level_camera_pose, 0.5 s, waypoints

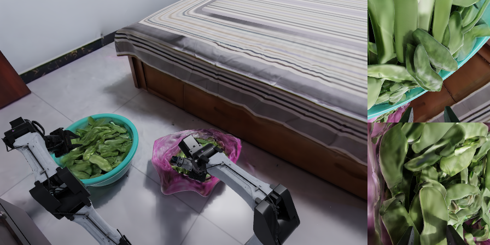R 61 745 390, 3 94 33, 29 -33 90, 36. L -451 648 473, 33 73 60, -35 -50 79, 34. Camera 890, 0 75 67, 100 0 0
R515686347503594533529467590036 L387662368533573560465450579034

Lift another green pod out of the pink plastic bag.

R514682349501593537532464588036 L387662368533573560465450579035
